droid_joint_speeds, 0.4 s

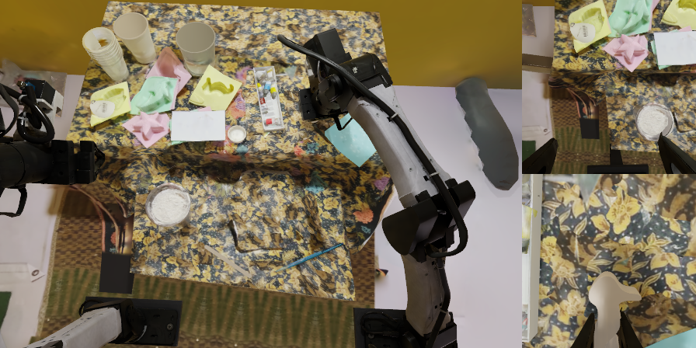R joints 26 135 138 -73 4 12, 481 -84 155, 34 11 -94, 24 -97 -2, 20. L joints 13 78 99 -84 7 11, 280 352 307, 46 -2 -89, -1 -100 1, 92. Camera 74 23 816, 35 1 -94, 4 -100 0

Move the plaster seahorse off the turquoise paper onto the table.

[0.00, 0.01, 0.02, -0.01, 0.00, -0.01, 0.84, 0.00, 0.00, 0.00, 0.00, 0.00, 0.00, 0.00]
